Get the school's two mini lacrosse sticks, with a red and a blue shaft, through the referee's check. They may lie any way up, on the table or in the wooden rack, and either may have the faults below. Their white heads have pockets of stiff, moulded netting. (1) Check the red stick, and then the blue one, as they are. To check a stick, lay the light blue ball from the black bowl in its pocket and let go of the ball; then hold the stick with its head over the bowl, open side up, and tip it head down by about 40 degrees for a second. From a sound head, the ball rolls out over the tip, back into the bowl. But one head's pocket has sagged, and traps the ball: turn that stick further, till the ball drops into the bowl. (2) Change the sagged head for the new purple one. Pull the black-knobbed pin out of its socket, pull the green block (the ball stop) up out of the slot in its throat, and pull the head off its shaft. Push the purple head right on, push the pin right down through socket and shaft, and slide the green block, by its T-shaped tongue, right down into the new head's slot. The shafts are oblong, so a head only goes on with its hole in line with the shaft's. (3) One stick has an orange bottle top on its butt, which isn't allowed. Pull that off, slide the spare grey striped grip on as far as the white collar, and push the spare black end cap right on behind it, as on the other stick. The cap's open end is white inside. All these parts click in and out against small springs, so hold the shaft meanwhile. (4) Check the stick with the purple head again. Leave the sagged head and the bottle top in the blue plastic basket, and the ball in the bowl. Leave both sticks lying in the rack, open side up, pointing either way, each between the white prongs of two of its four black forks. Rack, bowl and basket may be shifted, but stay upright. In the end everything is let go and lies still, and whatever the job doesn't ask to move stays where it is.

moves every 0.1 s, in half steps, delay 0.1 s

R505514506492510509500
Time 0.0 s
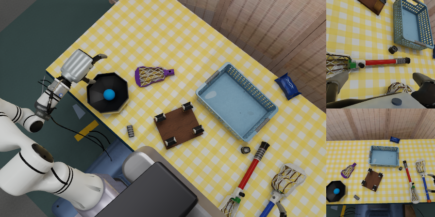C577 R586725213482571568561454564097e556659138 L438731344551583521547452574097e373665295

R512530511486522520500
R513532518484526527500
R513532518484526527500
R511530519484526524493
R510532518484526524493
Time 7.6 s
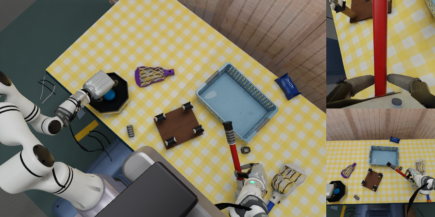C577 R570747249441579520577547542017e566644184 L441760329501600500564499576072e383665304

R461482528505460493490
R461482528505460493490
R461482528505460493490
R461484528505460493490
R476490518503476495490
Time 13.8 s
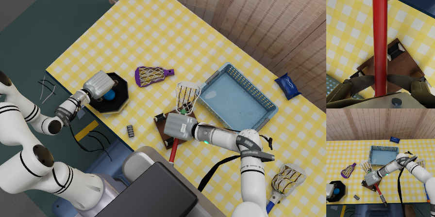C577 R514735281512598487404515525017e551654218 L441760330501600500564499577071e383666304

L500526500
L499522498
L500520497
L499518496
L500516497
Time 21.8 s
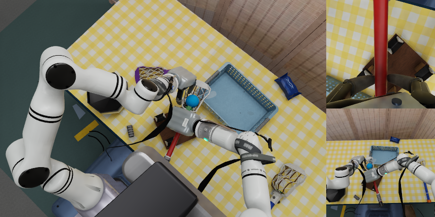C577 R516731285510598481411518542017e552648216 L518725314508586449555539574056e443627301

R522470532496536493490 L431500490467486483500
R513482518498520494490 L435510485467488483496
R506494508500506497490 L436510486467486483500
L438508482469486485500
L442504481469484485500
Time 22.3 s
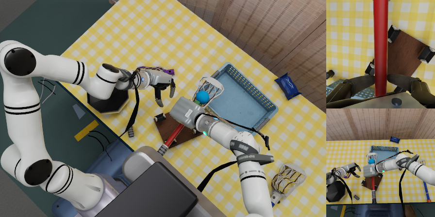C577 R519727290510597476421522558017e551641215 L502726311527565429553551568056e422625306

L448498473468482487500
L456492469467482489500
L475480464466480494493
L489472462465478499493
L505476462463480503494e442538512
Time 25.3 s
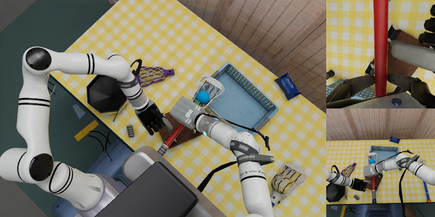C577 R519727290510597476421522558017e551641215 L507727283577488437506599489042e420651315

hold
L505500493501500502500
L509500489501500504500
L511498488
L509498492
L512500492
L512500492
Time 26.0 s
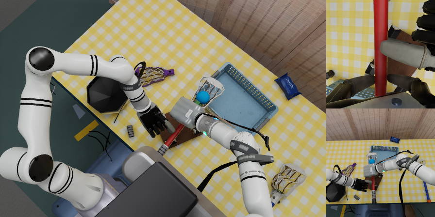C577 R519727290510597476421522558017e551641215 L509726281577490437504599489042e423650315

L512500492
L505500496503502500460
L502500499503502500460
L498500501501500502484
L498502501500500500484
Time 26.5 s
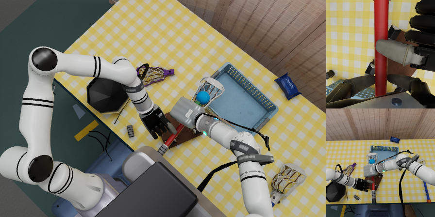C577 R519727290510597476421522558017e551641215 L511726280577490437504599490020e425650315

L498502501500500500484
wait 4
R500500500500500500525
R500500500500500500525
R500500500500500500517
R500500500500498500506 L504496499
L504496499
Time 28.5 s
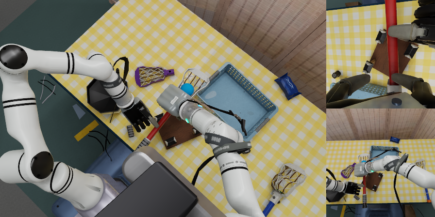C577 R508713296514595472429529565032e540628219 L494723286577493436508600498020e408643312

R496448493501514489500 L422504514
R500466497501508492500 L451502510503498500490
R523498496505494503500 L452510502
R548522491508486512500 L441518492
R561530488507488520500 L427526494
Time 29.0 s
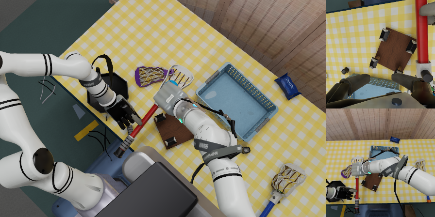C577 R509706295518595475432530567032e536620215 L479725287576494436509600501020e395641308

R535518491504494515500 L453516498
R526516494502496512500 L457518492497496503490
R525516495505490512500 L445524484
R539522493504490515500 L429532479495496504490e450516472
R523514493503494510500 L453522488498496504490e465512480
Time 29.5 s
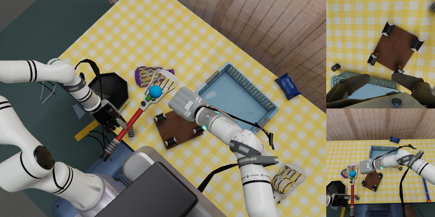C577 R519711294509598481423519561032e549632212 L466730285578494437508600500020e386642303

R507506496 L458520481497496503490
L450524475495494504490
L433534470494492505490
L456522479497496503490
L456520479495492504490
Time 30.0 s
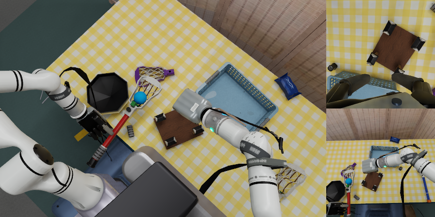C577 R521713293506598482422516560032e552636211 L453736280580494441506600497020e377644297

L448520473497490503490
L432526466495488507490
L455518478497492505490
L453516479498490504490e472502464
L445518473498488504490
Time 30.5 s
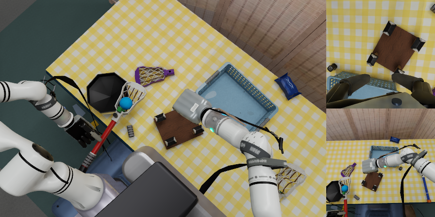C577 R520713293506598482422516560032e552636211 L442741275585495447503600496020e371644290

L432524463496484508490
L459514477498490504490
L461512478498492504490
L459512480498490504490
L457514477497488505490e478502456
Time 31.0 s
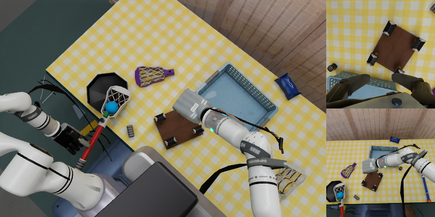C577 R521713293506598482422516560033e552636211 L430745269589498455500600495020e365643281

L465510480497490503490e482504460
L478506487
L482504489498496501490
L484504487498496501490
L484504487
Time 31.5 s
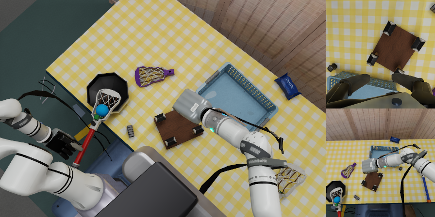C577 R521713293506598482422516560033e552636211 L423747266592499460499600495020e361644274

L485504489498496501490
L485504489
L485504489498496501490
L485504489498494501490
L489502491
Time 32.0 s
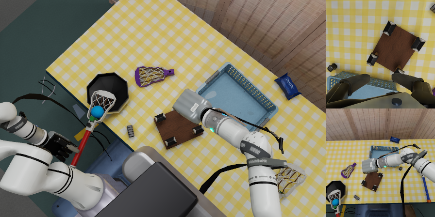C577 R521713293506598482422516560033e552636211 L420748264593500463498600495020e360643271

L495502494
L499500496
L500500497
L499500496
L499498496
L500498497
L500500497
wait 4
L502478506488502505490
L503458510478502511490
L506448519475504511490
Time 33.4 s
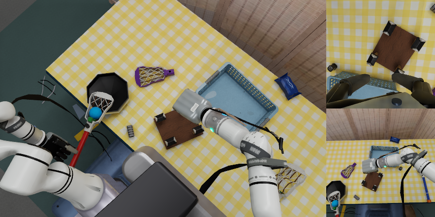C577 R521713293506598482422516560033e552636211 L419746264594500465495599488020e361642272

L507448520475504511490
L509450526475504511490
L509450529475504511490
L510450531475504511490
L510450531474502509490
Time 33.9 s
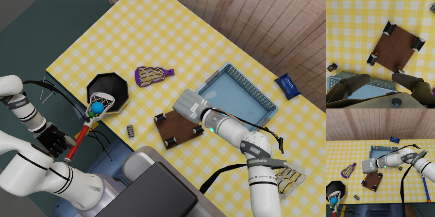C577 R521713293506598482422516560033e552636211 L421733269593502463485593465020e369637284

L513452534472502508490
L514454535472502508490
L517456538474502506490
L517458541472502508490e528542545
L511474525483500504490e515530527
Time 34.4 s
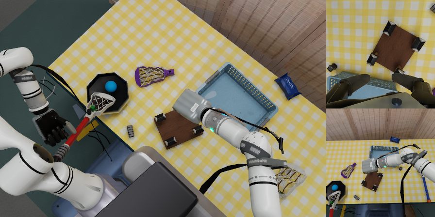C577 R521713293506598482422516560033e552636211 L423722279593501463477580445020e376641295

L505490506
hold
hold
hold
hold
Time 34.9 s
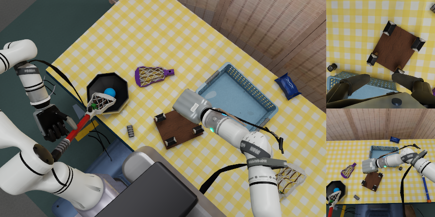C577 R521713293506598482422516560033e552636211 L424720280593500462476577441020e377644297

hold
hold
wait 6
L520482493506498500490
L539466488510494502490
L553470513520488504490
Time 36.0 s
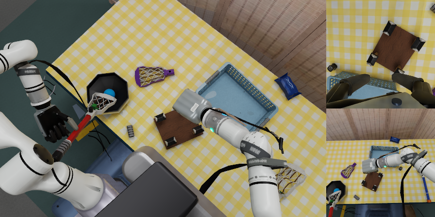C577 R521713293506598482422516560033e552636211 L427718279593501464476578442020e378641297

L552486540525486508490
L546494545524488506490
L549494542524490506490
L553496547525488508490
L553496547525490508490
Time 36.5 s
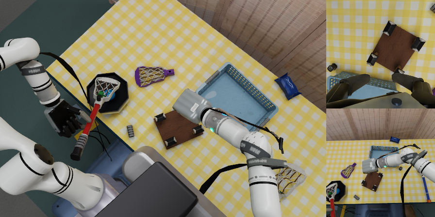C577 R521713293506598482422516560033e552636211 L439714287596513476477586454020e381629293

L556502539522496510490
L564508532520502514490
L570510533520504514490
L547508521515504508490
L546514508512506505490
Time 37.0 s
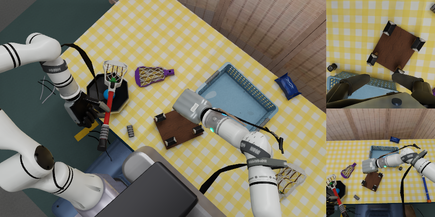C577 R521713293506598482422516560033e552636211 L454716296595527483469589467020e389626297

L555524503512502508490e530520532
L574524503514504507490e542526538
L551514501510506502490
L551516499510500497490
L557526499515490496490
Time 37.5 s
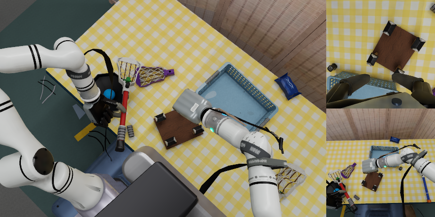C577 R521713293506598482422516560033e552636211 L466721297593534485463589474020e396629303

L573528493518488490490
L550516497512494492490
L550516494513492491490
L560524496517484489490
L569522489515488484490
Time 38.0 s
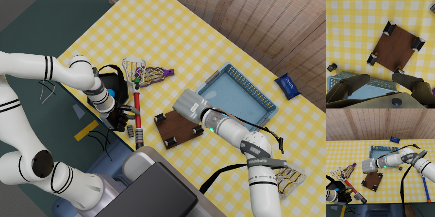C577 R521713293506598482422516560033e552636211 L479727296595531501470593480020e403630306

L569522489517488483490
L572524486520484483490
L564516483517492483490
L567518474519496482490
L569526473520492483490e557602536
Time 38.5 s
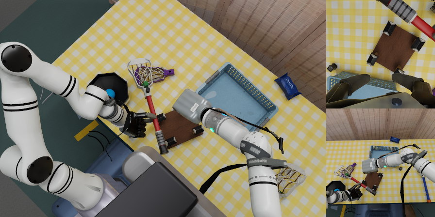C577 R521713293506598482422516560033e552636211 L493734295595520522482598487020e420632309

L570524475520492483490e550624537
L570524472519490479490e552638527
L552526472514494483490
L528532474509494489490
L521524482506494492490
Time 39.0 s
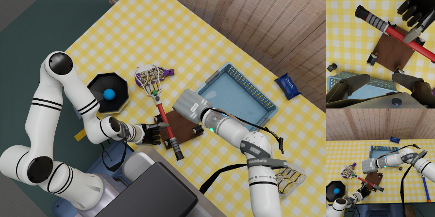C577 R521713293506598482422516560033e552636211 L505742289594507533493600499020e432656314

L508518485505498496490
L501514489
L499512490
L499510490
L499508493
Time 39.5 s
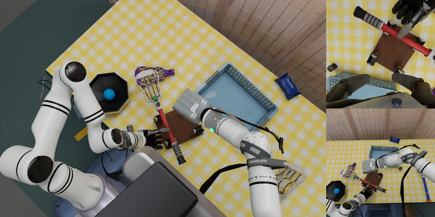C577 R521713293506598482422516560033e552636211 L506747286594504535495600501020e436667313

L499508493
L499508493
L500506494
hold
L503496500
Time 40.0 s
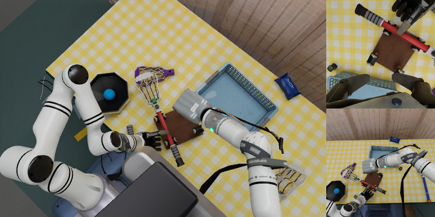C577 R521713293506598482422516560033e552636211 L504750284594505535495600501020e436671312

L503496500
L504496499
L503498500
hold
hold
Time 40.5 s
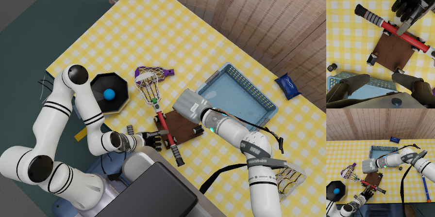C577 R521713293506598482422516560033e552636211 L505749284594504535495600501020e436671312

L502510499
L502518499497498500490
L500522497
L500518497
L499514498
L500514500
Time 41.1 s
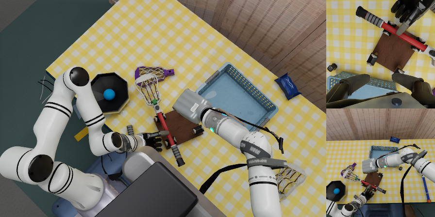C577 R521713293506598482422516560033e552636211 L505753284593504536496600500020e436674311

L500514500
L500516497
L500512497
L500506500498500501534
L500502500500500500534
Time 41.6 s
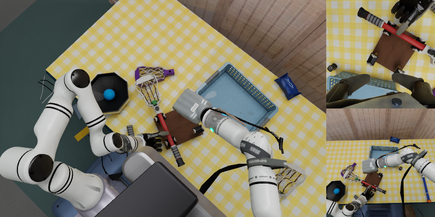C577 R521713293506598482422516560033e552636211 L505756284593504536496600500021e435676311

L500500500500500500523
L500500500500500500506
L497502500
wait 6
R519512479497500497500 L475500514
R537524460496500493500 L449500530498500501500
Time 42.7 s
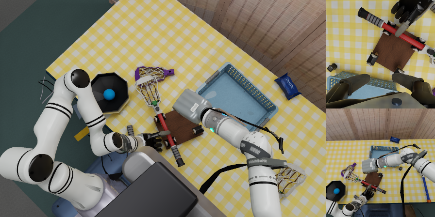C577 R521713293506598482422516560033e553636211 L504756284593504535496600500043e434675311

R532518470498502494500 L460502526
R534518469498502494500 L468502530495500507500
R540522458498500491500 L464504535489504512500
R548528451498500491500 L453508550489502515500
R546528453496500493500 L460492542487504509500
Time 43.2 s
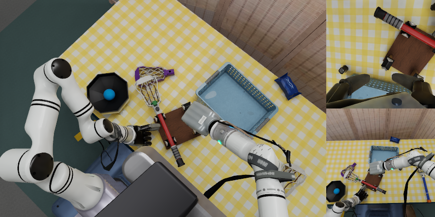C577 R530719283512597480423522559033e556636204 L494757292594512533489599495043e424665315

R548528451496502493500 L463478534484506506500
R548528449497500490500 L464472535484506503500
R531518468498500494500 L480482522490502501500
R531516468498500494505 L487486522490504501500
R538522458498500494505 L486484520486512499500
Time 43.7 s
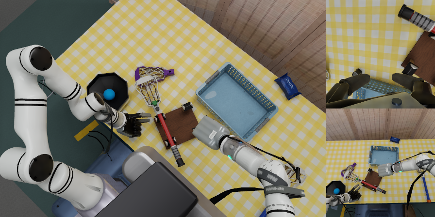C577 R540725273519596478424528559033e560636197 L485754299594520527484597484043e421644314

R548530449498502491500 L480480535486512499500
R530518467498502494500 L488486520492508499500
R531516468498500494500 L500494506
R539522459496500493500 L503498497
R548530446495500491500
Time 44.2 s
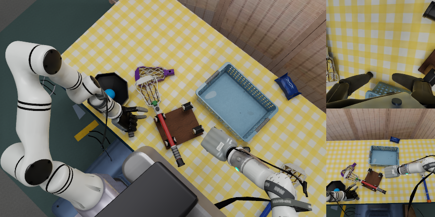C577 R549730263524594476426534558034e562637191 L482751303596521519484596477043e429634310

R530518467
R530518467499500496505
R539524459499500493505
R548532446495502491500
R530518467498502494500
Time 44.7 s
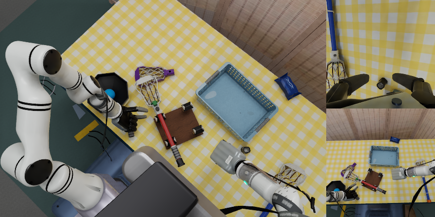C577 R558736253530592474428540557035e564639185 L482751303596521519484596477043e429634310

R530518467498500494505
R539522459498500494505
R550528447496500493500
R530518467498500494500
R528518468498500494500
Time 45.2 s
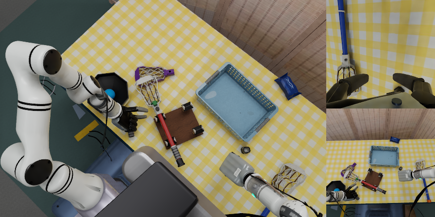C577 R567742243535589472430545556037e566641179 L482751303596521519484596478043e429634310

R537524460498500491500
R550530447495502491500
R530518467
R530518467499500496505
R536524459499500493505
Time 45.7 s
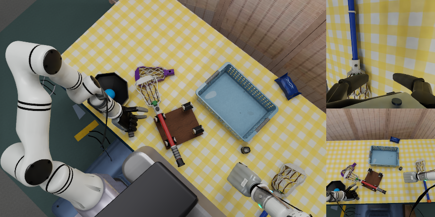C577 R576747234540587471433550555037e566644175 L482751303596521519484596478043e429634310

R546532446495502491500
R528520468
R528518468499500496500
R536524459498500494500
R548532446495502491500
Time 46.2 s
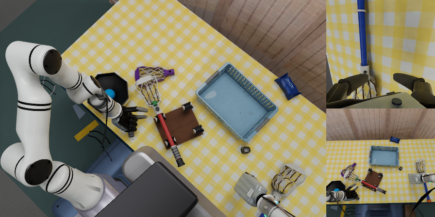C577 R585752225546584469436555554038e567647170 L482751303596521519484596478043e429634310

R528518468
R522518473
R525520474499500496500
R528522468
R522518476499500496500
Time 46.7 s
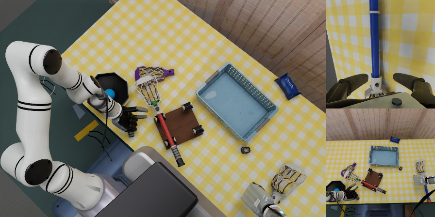C577 R593758216549581467439559553038e567652167 L482751303596521519484596478043e429634310

R512510487
R508510491
R512512492
R511514491
R508512494
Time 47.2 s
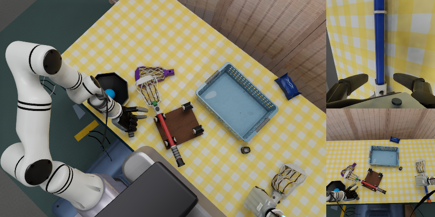C577 R596761213551580467440560553038e567655166 L482751303596521519484596478043e429634310

R508512494
R509512492
R509510492
R505506496
R502504499
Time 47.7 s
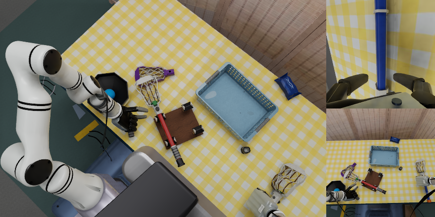C577 R598764211551580467440560553038e567658166 L482751303596521519484596478043e429634310

hold
hold
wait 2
R508514494499500498500
R514524488
R511522488497500500500
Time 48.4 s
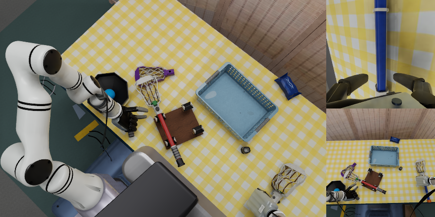C577 R600765210551579467440561553038e567660167 L482751303596521519484596478043e429634310

R508518494
R509516495
R509516495499498498500
R507512496
R503508500
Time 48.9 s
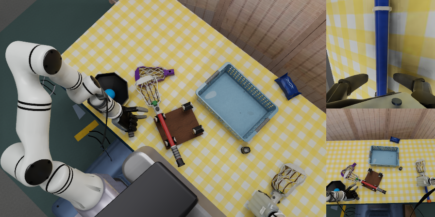C577 R602770208552578466440562551038e567665168 L482751303596521519484596478043e429634310

R504508499
R506510498
R506512498
R502506499498500501460
R500502500498500501460
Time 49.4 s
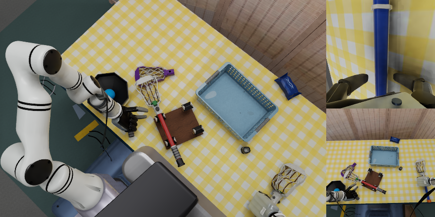C577 R603772207552578466440562551028e567668169 L482751303596521519484596478043e429634310

R501500502499500498486
R500500500499500498487
R500500500500500500487
R500500500500500500487
hold
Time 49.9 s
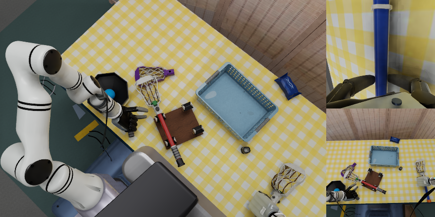C577 R603772207552578466440562551017e567668170 L482751303596521519484596478044e429634310

hold
hold
hold
R497470505502498499490 L485494510511510507500
R492442512502498496490 L473486520523520512500
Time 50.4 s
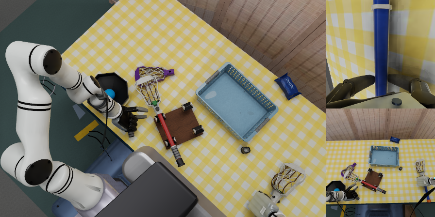C577 R603772208552578466440562551017e567667169 L482751303596521518483596479044e430634309

R501452510 L478488521519514510500
R503456519507492484490 L478486521519514510500
R497450531511488473490 L470484520523520512500
R495444541514486467490 L465482530530524514500
R500450537514486464490 L466482531530524517500
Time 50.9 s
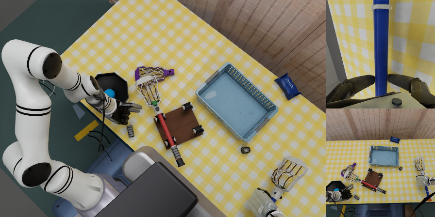C577 R601760213564572474445567550017e566654163 L475748308595529507471596501044e433626305

R497456537514486464490 L467482536530524517506
R498456538514486464490 L469482537529526515506
R498456541514486464490 L470486539527526516507
R497458539513486466490 L471488540528524518506
R494458542511486464490 L472490542528524518506
